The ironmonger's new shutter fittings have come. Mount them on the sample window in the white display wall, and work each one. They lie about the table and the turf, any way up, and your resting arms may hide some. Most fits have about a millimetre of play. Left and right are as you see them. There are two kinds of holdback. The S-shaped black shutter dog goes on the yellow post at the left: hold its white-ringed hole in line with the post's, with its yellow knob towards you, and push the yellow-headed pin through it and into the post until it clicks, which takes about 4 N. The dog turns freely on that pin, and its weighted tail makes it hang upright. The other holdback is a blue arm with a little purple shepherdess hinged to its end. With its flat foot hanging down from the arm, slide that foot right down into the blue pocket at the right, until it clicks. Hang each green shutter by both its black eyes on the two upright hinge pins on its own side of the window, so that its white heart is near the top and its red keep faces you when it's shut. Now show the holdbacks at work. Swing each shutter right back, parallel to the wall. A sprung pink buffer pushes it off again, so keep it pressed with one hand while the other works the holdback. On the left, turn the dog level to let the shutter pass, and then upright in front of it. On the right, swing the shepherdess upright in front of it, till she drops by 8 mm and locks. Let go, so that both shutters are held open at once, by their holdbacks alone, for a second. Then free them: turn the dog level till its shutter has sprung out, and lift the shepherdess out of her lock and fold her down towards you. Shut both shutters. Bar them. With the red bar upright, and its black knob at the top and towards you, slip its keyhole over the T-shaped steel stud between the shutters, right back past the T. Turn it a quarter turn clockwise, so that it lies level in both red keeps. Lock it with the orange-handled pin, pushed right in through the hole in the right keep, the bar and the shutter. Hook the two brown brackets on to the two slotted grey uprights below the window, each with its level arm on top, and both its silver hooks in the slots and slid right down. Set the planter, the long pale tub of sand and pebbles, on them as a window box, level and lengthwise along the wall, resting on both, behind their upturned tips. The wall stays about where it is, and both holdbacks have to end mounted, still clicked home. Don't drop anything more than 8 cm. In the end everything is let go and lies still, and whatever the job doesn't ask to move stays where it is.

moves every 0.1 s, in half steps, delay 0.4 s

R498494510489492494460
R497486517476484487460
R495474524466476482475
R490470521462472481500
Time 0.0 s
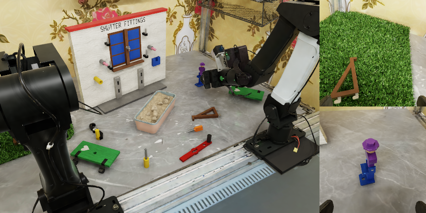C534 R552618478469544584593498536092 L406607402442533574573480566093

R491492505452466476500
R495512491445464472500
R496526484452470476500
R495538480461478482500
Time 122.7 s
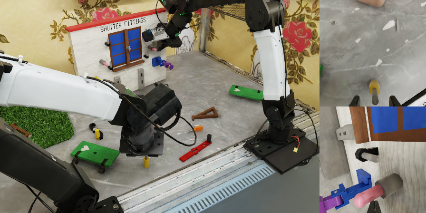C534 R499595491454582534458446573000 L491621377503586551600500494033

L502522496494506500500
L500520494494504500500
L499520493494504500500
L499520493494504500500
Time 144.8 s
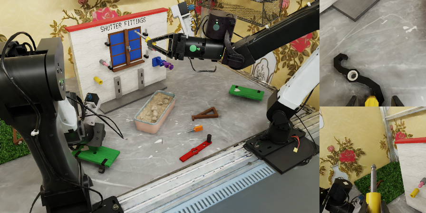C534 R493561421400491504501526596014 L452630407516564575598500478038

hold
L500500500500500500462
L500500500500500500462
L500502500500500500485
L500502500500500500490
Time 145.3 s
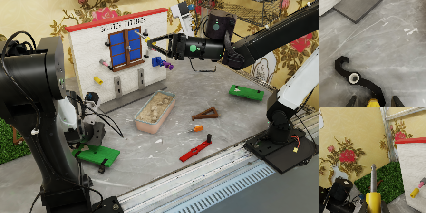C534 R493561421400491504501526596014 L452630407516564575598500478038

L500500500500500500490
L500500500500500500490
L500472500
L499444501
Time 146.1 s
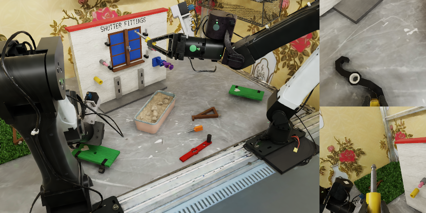C534 R493561421400491504501526596014 L452628408516564575598500478011

L501498510512520544490
L497492514517522547490
L498490518521522549490
L500492517521522549490
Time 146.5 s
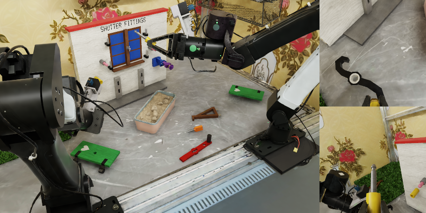C534 R493561421400491504501526596014 L453619410514560579595514473011

L500492517523522550490
L500488520523522550490
L498484521524522552490
L500482520526524550490
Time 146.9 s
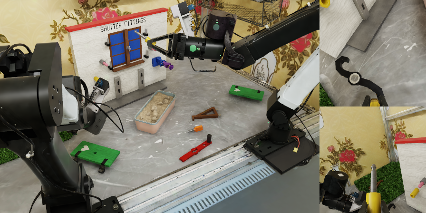C534 R493561421400491504501526596014 L453618413510556582587536465011

L500482520526524550490
L501484518526524550490
R483526502487508495490 L502482520526524550490
R467550503476516492490 L504480518526524550490
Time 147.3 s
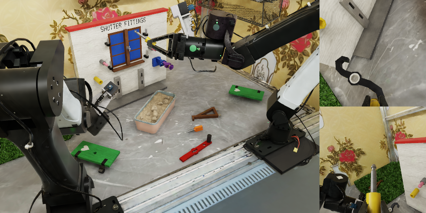C534 R493561421400491504501526596014 L453617415507551585574554461011

R455572507466524488490 L502478520527522552490
R453582517461532488490 L501478518527522552490
R457576524459536489490 L502478517526522550490
R457568527459538492490 L504476516527524549490
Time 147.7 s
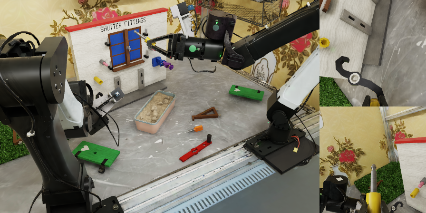C534 R491563420400492505503529596014 L453616419507544590553575460011

R457560527458538493490 L505476517527526549490
R456558526459540495490 L510478516527526549490
R457564524458538493490 L510476516527526549490
R457572522458538491490 L507472519529526550490
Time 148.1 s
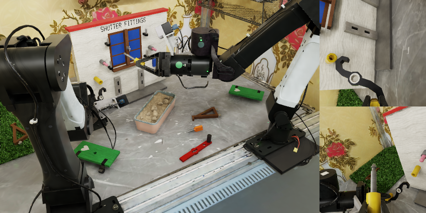C534 R483577420401505516516543589014 L453615422507537593533587463011

R458580523458538488490 L504474521527528549490
R461584520459536486490 L502476526523526547490
R477566516469528488490 L502476520520522536490
R481564518472526488490 L497476523518516524490
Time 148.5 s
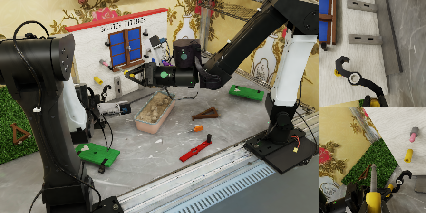C534 R475587421405514529531557576014 L454615424510531595509594468011

R484558518476524490490 L490480524514512517490
R478556518476522490490 L485482528511510512490
R484556512480518488490 L487482524511508509490
R491544517485514490490 L493490513507506507490
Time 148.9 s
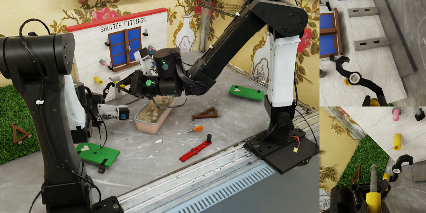C534 R468597423411525539545567559014 L453613428515525596486596477011

R494534520492510491490 L500498503504506504490
R495530521493508493490 L503498500503506503490
R494526522496508493490 L501496499
R495526524496508493490 L500496500
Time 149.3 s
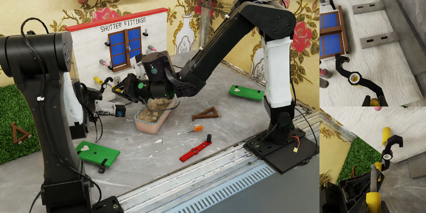C534 R464601425415530543550571549014 L450611432515521596482597481011

R495526527496508493490 L500496500
R497526525496506493490 L500496500
R500524520497504491490 L500496500
R502524514499504493490
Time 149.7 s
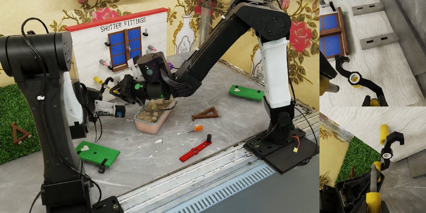C534 R462603425415532543551572547014 L450611433517521596481596482011

R504524510499502493490
R503522509497502494490
R503522509497502494490
R503522509497502494490
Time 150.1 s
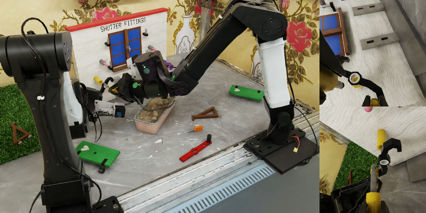C534 R461603428416532545552572545014 L450611433517521596481596482011

R503522509497502494490
R503522509497502494490
R503520506497502494490
R503514503
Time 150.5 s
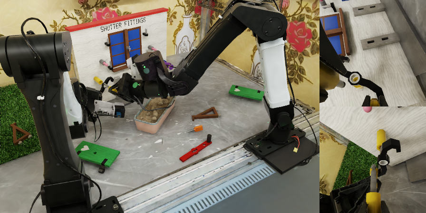C534 R461603428417532545552572545014 L450611433518521596480597483011

R500504500
hold
hold
hold
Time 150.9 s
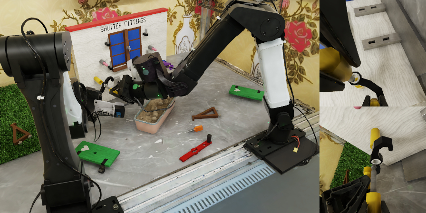C534 R461606429418535545554571544014 L451611433518520596480597484011

hold
R496502504 L494500503500498500490
R493502510 L491500508500496500490
R490502512 L488498511501494501490
R494502508 L491500508
R497502503 L491500503
L494500500
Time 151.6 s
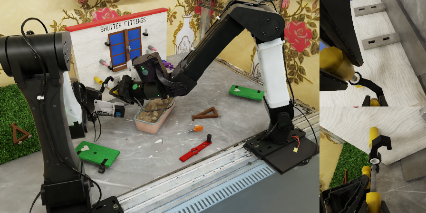C534 R461606429418535545555571544014 L450611433518520596480597484012

L494500500
L494500500
L494500500
L494500500
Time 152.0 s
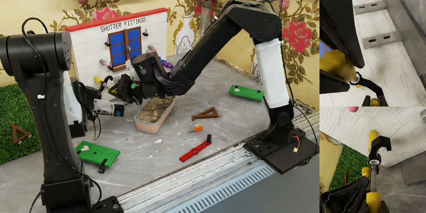C534 R460606430418535545555572543014 L450610434517520597480597484012

L494500500
L496500498
L497500500
hold
R496500504 L493500504
R493498510 L488502508
R490498512 L487502512
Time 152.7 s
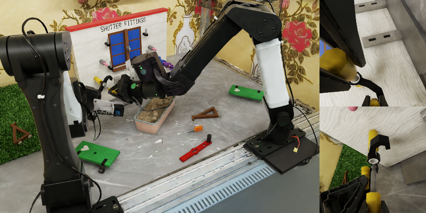C534 R460606430418535545555572544014 L449610434517520597480597484012

R494498511 L491502508
R498498507 L497502503
hold
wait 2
R497498506
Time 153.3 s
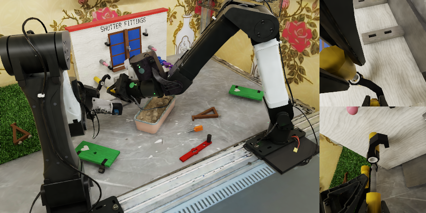C534 R459606432418535545554572544014 L448610436515519597480597484012

R494496511
R490496515
R491496514
R496500507
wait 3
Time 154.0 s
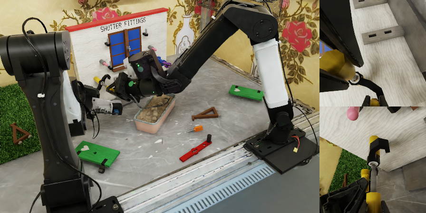C534 R458605434418535545554572544014 L448610436515519597480597484012

R494502506
R491502511
R490500512 L500502500
R490500512
R490500512
R491502511
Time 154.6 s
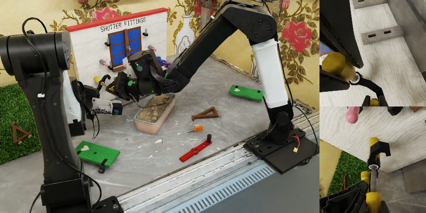C534 R457606434418535545555571544014 L448611436515519597480597484012

R494502506
hold
hold
hold
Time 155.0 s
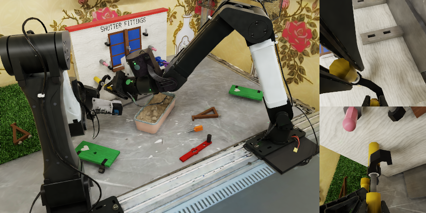C534 R456606436418535545555571544014 L448611436515520597480597484012

R494500506
R491500511
R488500514
R488500514
R488500514
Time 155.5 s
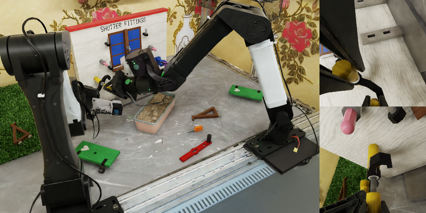C534 R455606437418535545555571544014 L448611436515520597480597484012

R487500515
R487500515
R485500517
R491500511
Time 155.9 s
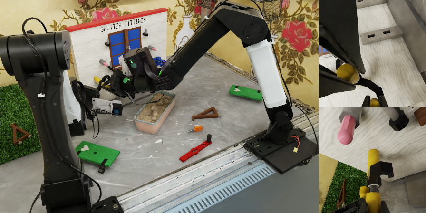C534 R453606439418535545555571544014 L448611435515520597480597484012

R493500513
R493500513
R494500506
R497500500
